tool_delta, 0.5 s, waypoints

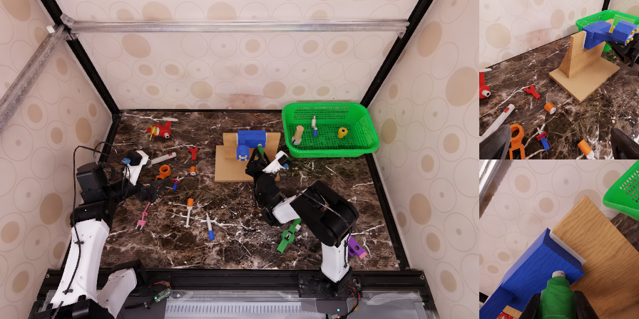R 73 765 505, -3 -1 100, 66 75 3, 28. L -260 690 385, 62 36 69, 75 -1 -66, 90. Camera 912, 0 85 53, 100 0 0

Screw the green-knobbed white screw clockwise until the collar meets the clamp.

R500501511501500624472 L500500500500500500499
